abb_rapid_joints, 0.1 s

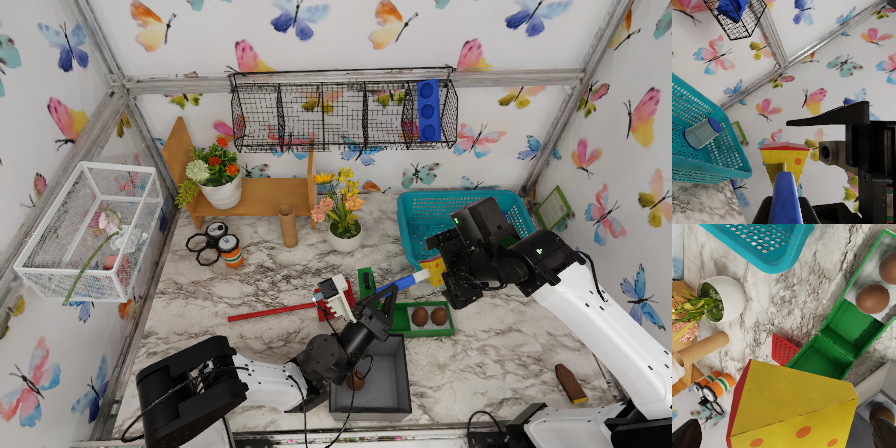R joints 34 75 84 -64 2 96, 275 -142 262, 49 27 -83, -76 -34 -55, 91. L joints -66 91 30 77 -24 -54, 236 -43 252, 73 -63 25, -50 -25 83, 14. Camera -132 63 886, 65 -1 -76, -2 -100 -1
T_ROB_R: MoveAbsJ [34.2,75.5,83.9,-64.5,2.2,95.5], vmax, fine, tool0;
T_ROB_R: g_MoveTo 91.0;
T_ROB_L: MoveAbsJ [-65.6,91.2,29.7,77.2,-23.7,-53.8], vmax, fine, tool0;
T_ROB_L: g_MoveTo 13.5;

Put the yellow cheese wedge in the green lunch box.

T_ROB_R: MoveAbsJ [34.0,75.6,82.7,-63.5,2.6,95.7], vmax, fine, tool0;
T_ROB_R: g_MoveTo 91.2;
T_ROB_L: g_MoveTo 0.0;
